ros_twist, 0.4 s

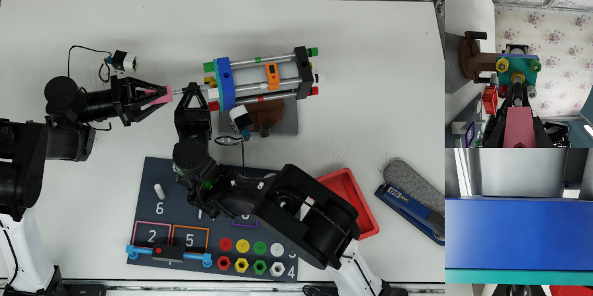R 405 31 152, 100 2 0, 0 -3 -100, 14. L 394 96 151, 18 -98 4, 6 5 100, 23. Camera -23 -23 990, 34 0 -94, 1 -100 1

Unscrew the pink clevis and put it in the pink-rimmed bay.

right_twist: {linear: {x: 0.001, y: 0.001, z: 0.001}, angular: {x: 0.00, y: 0.00, z: 0.00}}
right_gripper: {position: 0.030}
left_twist: {linear: {x: -0.001, y: 0.001, z: 0.002}, angular: {x: 0.00, y: -0.02, z: -0.01}}
left_gripper: {position: 0.000}
